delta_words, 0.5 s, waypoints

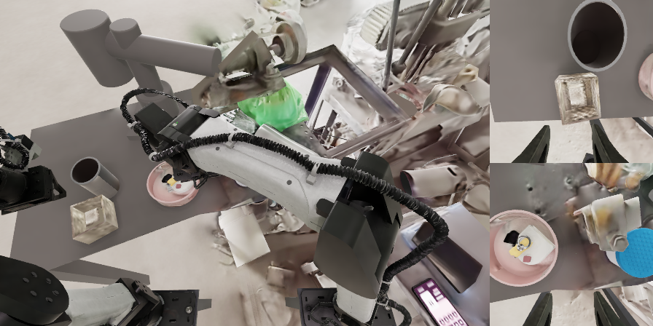R -112 470 277, -7 92 38, 98 0 18, 41. L -437 446 192, -8 97 24, 95 0 32, 41. Camera 623, -1 85 53, 100 1 0

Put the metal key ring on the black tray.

R left 92 down 53 away 26 tipaway 1 ccw 1 close 1 L right 0 close 1
